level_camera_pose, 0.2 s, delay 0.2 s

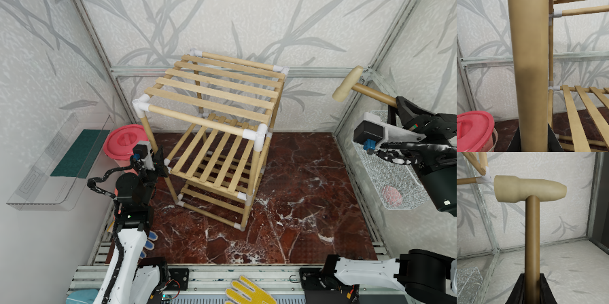R 319 249 315, -4 -11 99, 12 -99 -11, 14. L -231 537 450, 13 -12 98, 99 -1 -13, 16. Camera 893, 0 78 63, 100 -1 0
R580562329496489599512401489014 L442634363513488598599499487016

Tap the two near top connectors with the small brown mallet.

R580562329496489599512401489000 L441633382550486585586499449000
